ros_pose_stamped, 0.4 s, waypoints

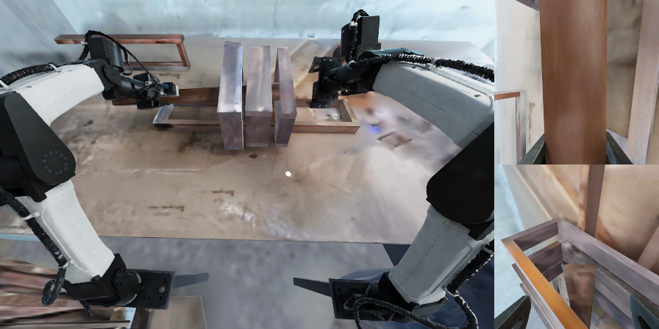R 558 -176 190, 68 28 -68, -70 -2 -72, 88. L 566 322 139, 62 -33 -71, -76 -7 -64, 46. Camera 50 3 550, 51 3 -86, 4 -100 -1
right_pose: {position: {x: 0.5583, y: -0.1755, z: 0.1903}, orientation: {x: -0.692, y: 0.599, z: -0.183, w: 0.359}}
right_gripper: {position: 0.0881}
left_pose: {position: {x: 0.5661, y: 0.3220, z: 0.1394}, orientation: {x: -0.634, y: 0.671, z: -0.363, w: 0.122}}
left_gripper: {position: 0.0457}

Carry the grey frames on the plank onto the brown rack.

right_pose: {position: {x: 0.5146, y: -0.2282, z: 0.1785}, orientation: {x: -0.694, y: 0.640, z: -0.163, w: 0.287}}
right_gripper: {position: 0.0885}
left_pose: {position: {x: 0.5738, y: 0.3827, z: 0.1607}, orientation: {x: -0.632, y: 0.662, z: -0.376, w: 0.150}}
left_gripper: {position: 0.0000}
